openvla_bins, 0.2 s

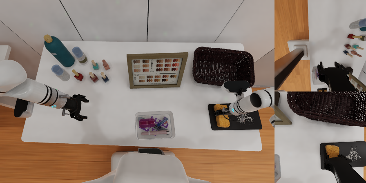R 425 114 823, 6 29 96, 100 -3 -5, 39. L -214 71 664, 29 30 91, 1 -95 31, 61. Camera 850, -3 -31 -95

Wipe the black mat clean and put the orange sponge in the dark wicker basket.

122 129 131 128 129 127 0 128 128 128 128 128 128 255
